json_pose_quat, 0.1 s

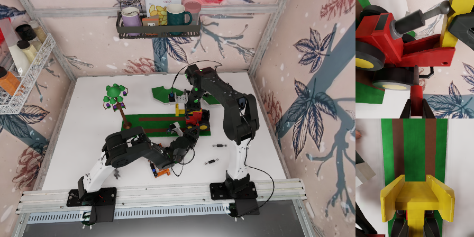R 359 -123 131, 1 28 -96, 100 -2 0, 16. L 280 -167 87, 81 -57 -13, 5 -15 99, 13. Camera -193 -48 893, 55 -3 -83, -4 -100 0
{"right": {"position": [0.359, -0.123, 0.131], "rotation": [0.098, -0.708, -0.692, -0.101], "gripper": 0.016}, "left": {"position": [0.280, -0.167, 0.087], "rotation": [0.572, 0.681, 0.316, 0.329], "gripper": 0.013}}

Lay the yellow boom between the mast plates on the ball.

{"right": {"rotation": [0.097, -0.708, -0.692, -0.101], "gripper": 0.000}, "left": {"position": [0.279, -0.172, 0.125], "rotation": [0.629, 0.633, 0.319, 0.319], "gripper": 0.000}}
